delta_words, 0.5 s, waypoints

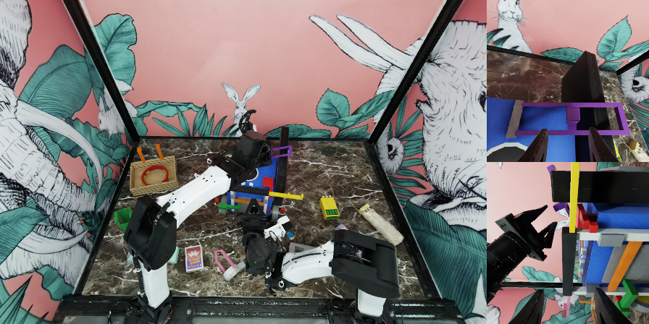R 36 695 386, -1 0 100, 2 100 0, 49. L 70 645 573, 38 51 77, 88 -45 -14, 40. Camera 888, 0 77 63, 100 -1 0

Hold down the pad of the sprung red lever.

R right 0 open 1 L left 5 up 4 near 31 tipaway 5 cw 19 tipleft 5
